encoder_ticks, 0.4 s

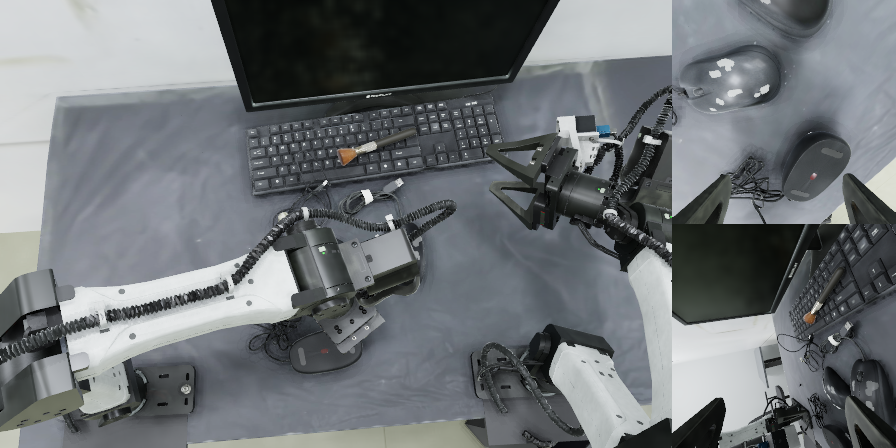R joints -17 57 36 -31 -64 41, 254 -230 187, 52 77 -36, -21 -29 -93, 83. L joints -72 99 78 -63 0 -18, 100 -9 97, 2 -9 -100, -82 -58 3, 79. Camera -16 -2 821, 31 -1 -95, -5 -100 0
1849,2700,2463,1690,1324,2519,83,1223,3178,2931,1329,2049,1846,79

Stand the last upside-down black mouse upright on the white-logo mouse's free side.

1849,2700,2463,1690,1324,2519,84,1173,3144,2870,1381,2048,2029,81
